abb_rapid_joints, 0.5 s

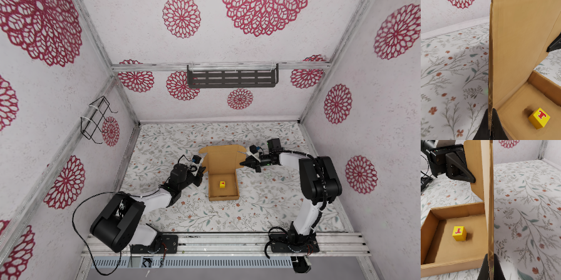R joints 6 108 60 -16 -70 -57, 349 -110 109, 6 95 -32, 99 -8 -8, 2. L joints -28 82 25 33 12 2, 318 90 114, 68 -62 -39, -65 -76 5, 2. Camera -126 41 891, 63 1 -78, -1 -100 -2
T_ROB_R: MoveAbsJ [5.7,108.1,59.5,-16.2,-70.1,-57.4], vmax, fine, tool0;
T_ROB_R: g_MoveTo 2.3;
T_ROB_L: MoveAbsJ [-27.9,81.6,24.7,33.2,12.3,1.8], vmax, fine, tool0;
T_ROB_L: g_MoveTo 2.2;

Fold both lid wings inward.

T_ROB_R: MoveAbsJ [6.0,106.9,59.4,-16.9,-69.9,-57.6], vmax, fine, tool0;
T_ROB_R: g_MoveTo 0.0;
T_ROB_L: MoveAbsJ [-45.6,82.6,26.6,31.6,-26.4,-12.3], vmax, fine, tool0;
T_ROB_L: g_MoveTo 0.0;
